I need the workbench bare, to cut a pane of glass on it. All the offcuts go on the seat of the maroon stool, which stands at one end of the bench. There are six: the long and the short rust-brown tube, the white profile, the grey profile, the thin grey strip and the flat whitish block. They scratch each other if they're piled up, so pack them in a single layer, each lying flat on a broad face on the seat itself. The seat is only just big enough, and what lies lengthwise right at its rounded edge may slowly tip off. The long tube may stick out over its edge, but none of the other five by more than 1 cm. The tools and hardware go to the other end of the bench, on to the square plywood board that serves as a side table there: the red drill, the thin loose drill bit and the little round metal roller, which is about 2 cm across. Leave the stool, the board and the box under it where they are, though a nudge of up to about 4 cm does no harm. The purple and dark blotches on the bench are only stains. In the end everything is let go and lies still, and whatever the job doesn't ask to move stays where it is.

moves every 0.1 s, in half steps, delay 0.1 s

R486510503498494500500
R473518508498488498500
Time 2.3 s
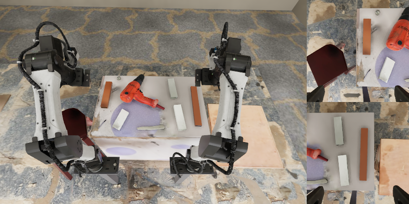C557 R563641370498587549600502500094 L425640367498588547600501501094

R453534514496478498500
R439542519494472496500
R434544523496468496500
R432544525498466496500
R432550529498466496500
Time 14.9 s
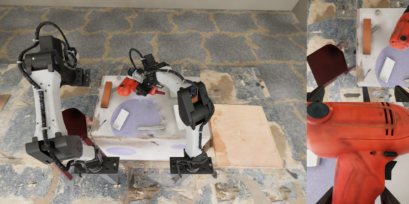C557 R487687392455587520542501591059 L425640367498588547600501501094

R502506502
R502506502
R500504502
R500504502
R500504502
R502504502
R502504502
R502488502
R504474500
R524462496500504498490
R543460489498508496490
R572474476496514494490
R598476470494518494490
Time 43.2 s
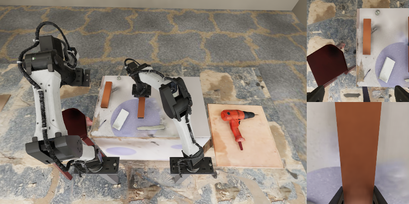C557 R489705391499599512600502498036 L425640367498588547600501501094

R488486503
R484488503
R484490501
R488490501
R496486498
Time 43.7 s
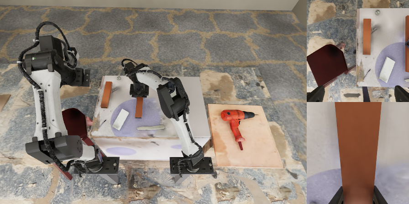C557 R486705391499599512600502497036 L425640367498588547600501501094

R502484500
R504484500
R504484502
R504484502
R502484500
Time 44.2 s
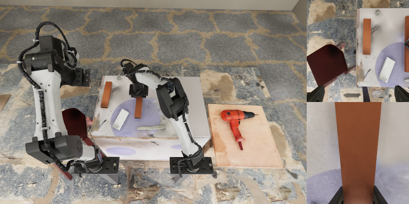C557 R486705391499599512600501497036 L425640367498588547600501501094

R502488500
R500490498
R500492500
R500492502
R498492502
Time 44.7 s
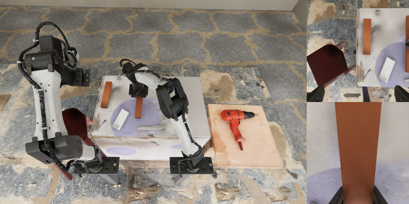C557 R486704391501599512600499497036 L425640367498588547600501501094

R498494502
R498494502
R500494500
R500496500
R500496500
R498496502
R500496502
R500496500
R498496500
R500496500
R500496500
R502508500
R504520500
R504530500
R502534502
R498530506
R499528508
R498530506
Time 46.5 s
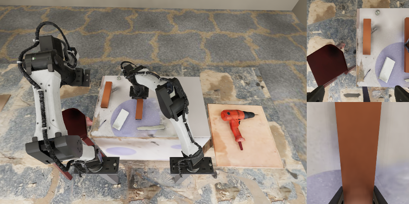C557 R487708390502599512600499497036 L425640367498588547600501501094

R500530504
R500532504
R500534504
R502532502
R504530502
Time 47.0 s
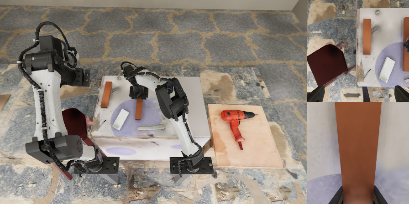C557 R486709391500599514600500497036 L425640367498588547600501501094

R504530500
R504530500
R504528500496500498523
R506528500496500498523
R506526498496500498520
R504526496
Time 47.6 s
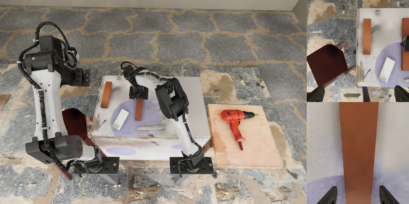C557 R486709392500599514600501497058 L425640367498588547600501501094

R502522494
R502520496
R504520496
R504518496496498496500
R502516494
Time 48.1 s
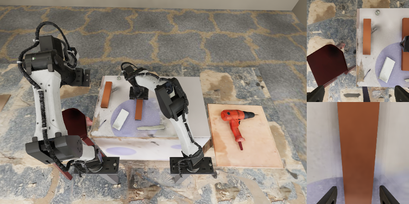C557 R486711391500599514600500497058 L425640367498588547600501501094

R502510496
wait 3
R498488500
R498478502502500502500
R496458504504500504500
R494436506506500506500
R494422506504498504500
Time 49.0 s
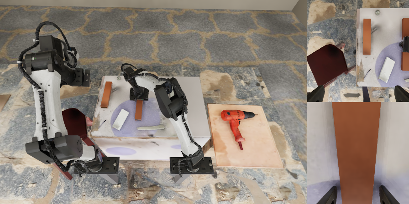C557 R486712391501599513600499497058 L425640367498588547600501501094

R494410506504498504500
R494404506504498504500
R500410500
R489420511506488506500
R478432522511480509500
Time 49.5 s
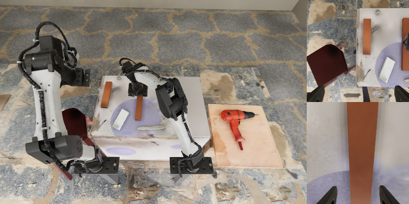C557 R484703393500599514600501498058 L425640367498588547600501501094

R466446533515476511500
R461460539517474513500
R455472544519472515500
R452484548521472514500
R446484554523472516500
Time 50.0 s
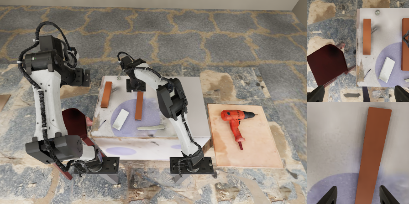C557 R481698398494598521599503511058 L425640367498588547600501501094

R442480559525472518500
R440474561527472518500
R438472561530474520500
R440472561530474520500
R440472561529474518500
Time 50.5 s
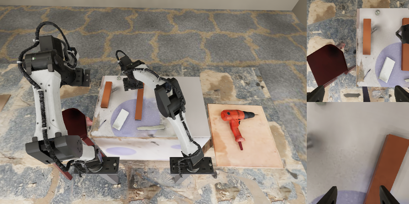C557 R474700405486594530596506526058 L425640367498588547600501501094

R442476559527476518500
R442478559527476518500
R442474557529478518500
R442470559531478518500
R442468561531478518500
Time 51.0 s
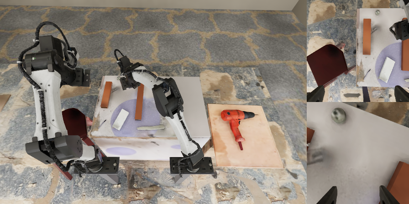C557 R468703412478590537592506539058 L425640367498588547600501501094

R442470559531478518500
R442470559531478516500
R442468561531478518500
R450460550527482516500
R452458548527484516500
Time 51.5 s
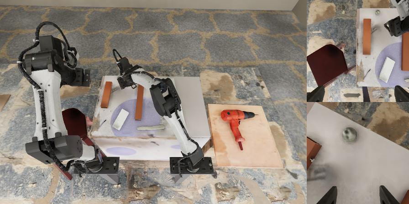C557 R462706419471585544587504550058 L425640367498588547600501501094

R453456546527486516500
R453456548527486516500
R459458539523488514500
R461458537521488514500
R463456535521490514500
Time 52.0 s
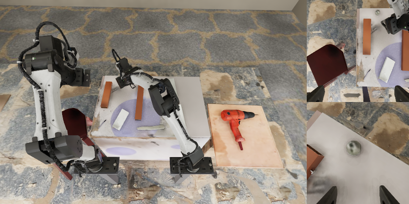C557 R459707423467581549584501555058 L425640367498588547600501501094

R461456537521490514500
R461458537521490514500
R461458537521488514500
R464456531519490515500
R468454527515492515500
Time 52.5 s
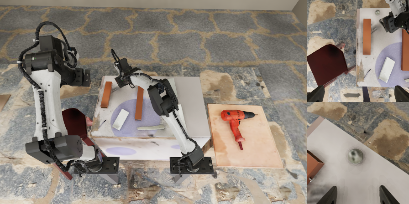C557 R456707426464578552581499558058 L425640367498588547600501501094

R472452524515494515500
R474452524513496513500
R474456522513496513500
R476456522513496513500
R481464517511496511500
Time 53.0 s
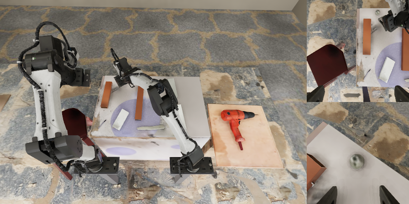C557 R455705427462576553580499559058 L425640367498588547600501501094

R487474511507496508500
R492482507504498506500
R496488504
hold
hold
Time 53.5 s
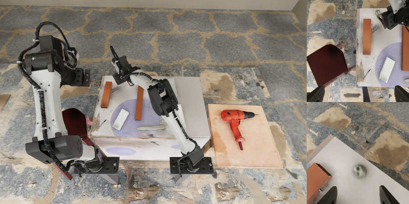C557 R452702429457572555579500561058 L425640367498588547600501501094

R504500500
R504500500
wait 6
R500510506
R495520512
R489532517
R486542521
R489540515
R489538513
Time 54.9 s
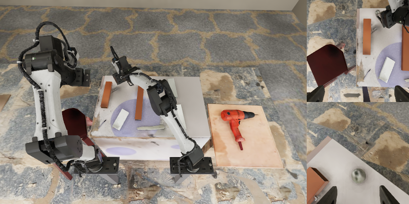C557 R451704431458571556580500561058 L425640367498588547600501501094

R489528513
R487522515
R491522511
R493524509
R493526509
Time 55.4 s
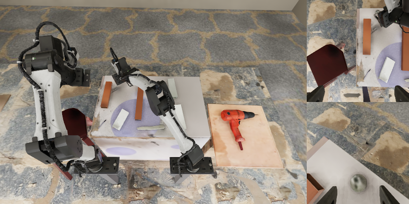C557 R450708433457571556580500561058 L425640367498588547600501501094

R493526509
R494528506
R496530502496500496500
R498528500496500496500
R500526498494500496500
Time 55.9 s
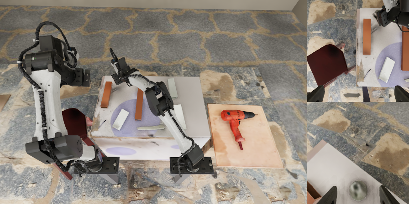C557 R448709435457570557580500561058 L425640367498588547600501501094

R502524496494500494500
R502524496494500494500
R504526494494500494500
R506528494494500494500
R504528494494500494500
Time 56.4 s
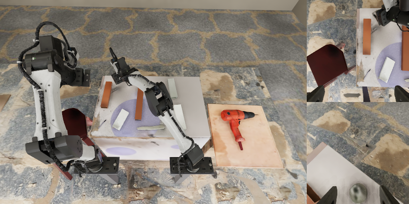C557 R448709436457570557580500561058 L425640367498588547600501501094

R504518496496500496500
R502506498
hold
hold
R502502498500500498460
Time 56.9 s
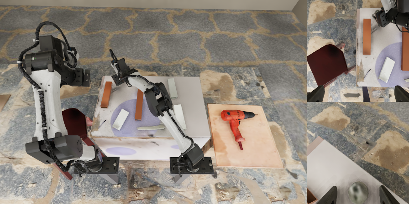C557 R448712435458572556580500561058 L425640367498588547600501501094

R502502498500500498460
R502502498500500498461
R502502498500500498475
R502502498500500498475
R502502498500500500475
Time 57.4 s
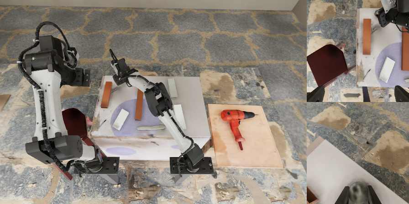C557 R448712435457572555579500561025 L425640367498588547600501501094

hold
hold
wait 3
R502502496
R502502496
R502502496
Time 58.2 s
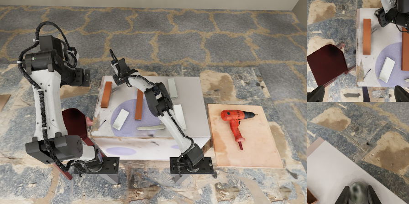C557 R448712435457571556579500561025 L425640367498588547600501501094

R502502496
R502502496
R504502496
R502502496
R502502496
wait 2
R500484500
R498468502502500502490
R498448502
R498430504
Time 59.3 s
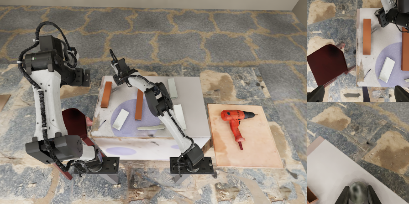C557 R448712435457572555579500561025 L425640367498588547600501501094

R498414504
R498402506506502506490
R503394510511502507490
R507388512513502509490
R509386515517502513490
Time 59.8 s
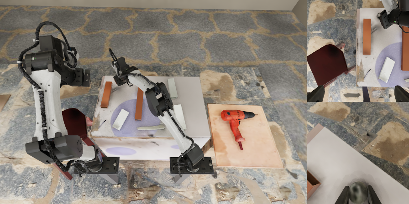C557 R451711431462579549579500561025 L425640367498588547600501501094

R513392517519504515490
R515404519519504515490
R512408525521504516490
R508410529525504518490
R506406530528504520490
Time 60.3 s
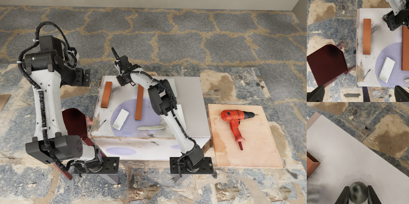C557 R458708426466582546580500560025 L425640367498588547600501501094

R508400531530504520490
R507394536530504522490
R509394535532504522490
R513398535530504522490
R516404531530504520490
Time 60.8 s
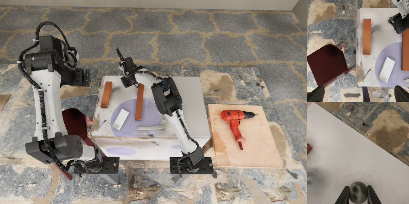C557 R466707423467583546582500558025 L425640367498588547600501501094

R518404531530504520490
R520406529530502520490
R520406529532502520490
R522406528532502520490
R522406526530502520490
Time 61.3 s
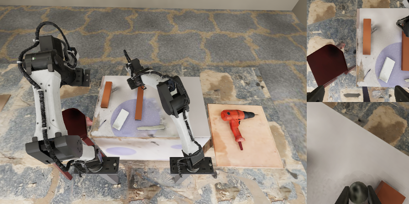C557 R476706419470583547584500555025 L425640367498588547600501501094

R524408526530502520490
R526410524530502520490
R530412522530502520490
R532414522530502520490
R540414519530502520490
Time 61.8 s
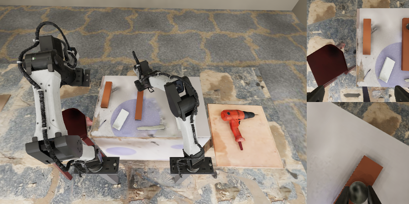C557 R487705414471583548586500551025 L425640367498588547600501501094

R547416516529502518490
R540416519529502518490
R540418519531502516490
R541420517531502516490
R539424515529500516490
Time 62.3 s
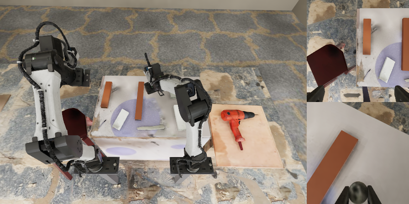C557 R502703408473583550588500547025 L425640367498588547600501501094

R545424517529502516490
R547424516531502514490
R549428514529500514490
R551428514529500512490
R553430514531500512490
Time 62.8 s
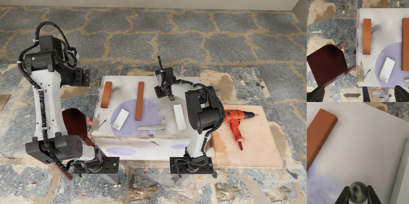C557 R517702401475582551590501543025 L425640367498588547600501501094

R553432510529500512490
R555434510529500510490
R557434510529500510490
R557438508529498508490
R558442504527498508490
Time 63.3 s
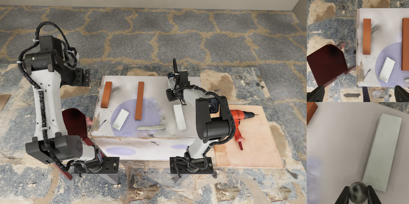C557 R533700395477581554593502537025 L425640367498588547600501501094

R560444501527498506490
R560448499524498504490
R562452495524496504490
R564454493522496504490
R562458491520496502490
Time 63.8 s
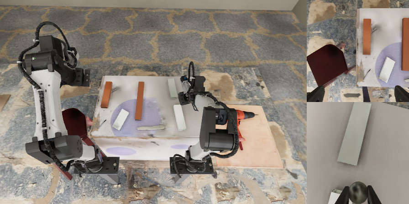C557 R548698388479579557595502532025 L425640367498588547600501501094

R560460491520496502490
R559464489520494500490
R556466492520494500490
R558468492520494498490
R560468491522494498490
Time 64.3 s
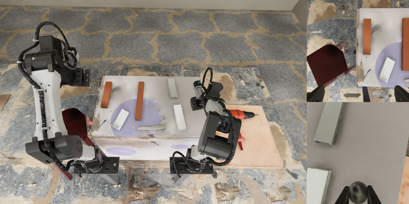C557 R563699381481579558596504527025 L425640367498588547600501501094

R554468494522492498490
R556468492522492498490
R560466491522492496490
R554468494520494496490
R556472492520494496490
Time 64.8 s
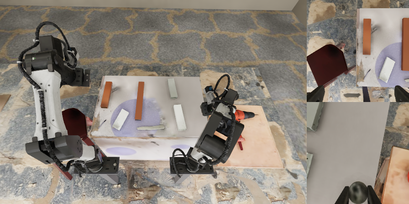C557 R577699373483578560597504523025 L425640367498588547600501501094

R562474491518492497490
R562476493518494497490
R566480495518494497490
R572478497520492494490
R576476500519494492490
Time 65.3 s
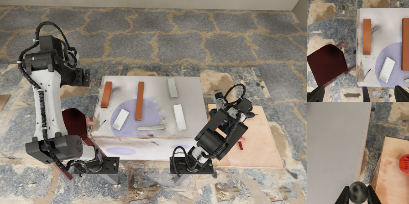C557 R588702365483577561598506519025 L425640367498588547600501501094

R574492498519494490490
R568506497519492490490
R562512499519494490490
R562518499519494490490
R564522499521494488490
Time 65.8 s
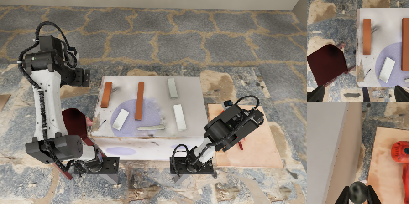C557 R598708357483577562598508517025 L425640367498588547600501501094

R560518503521494486490
R564524503521496484490
R564528501521496482490
R559520506519496485490
R558526500519496485490
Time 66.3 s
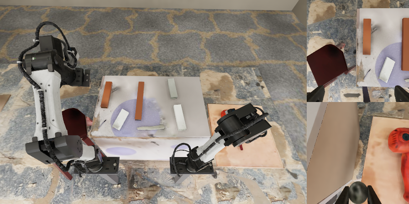C557 R605718351484576563598508515025 L425640367498588547600501501094

R562530495519496485490
R558522500519498485490
R558518502519498483490
R563512505519496481490
R564520499519498483490
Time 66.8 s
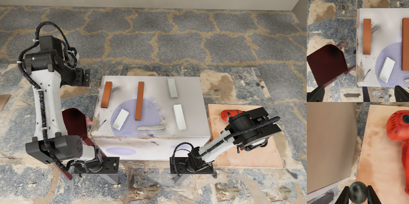C557 R608727346484576563599508515025 L425640367498588547600501501094

R564526495517498485490
R564524495517498483490
R564524495517498483490
R564526493517500483490
R562528491517500485490
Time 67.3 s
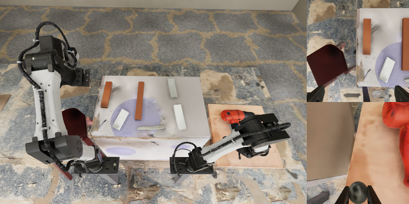C557 R613735341485575565599508513025 L425640367498588547600501501094

R554516500515498485490
R550512500515498485490
R550510502515498485490
R550514500513500487490
R546510502513500487490
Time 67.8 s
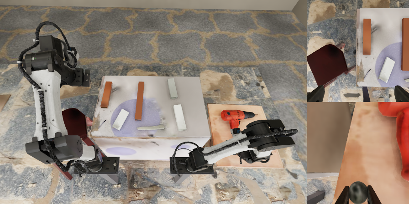C557 R616741337486574566599507513025 L425640367498588547600501501094

R542506505513500487490
R542506505513500487490
R542508505513500487490
R542508505513500487490
R542506505513500487490
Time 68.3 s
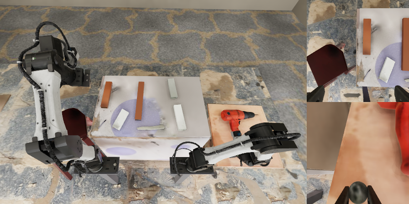C557 R618744334487574566599506513025 L425640367498588547600501501094

R542504505513500489490
R539500509513500489490
R535496511511500489490
R531494514511500491490
R531494514511500491490
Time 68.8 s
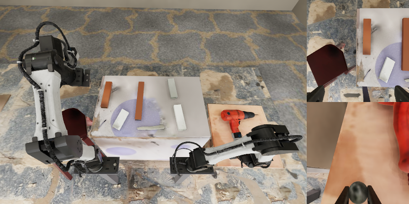C557 R619746333488574566599505513025 L425640367498588547600501501094

R531494514511500491490
R525496512509500491490
R517496507508502493490
R508498503
R504500502
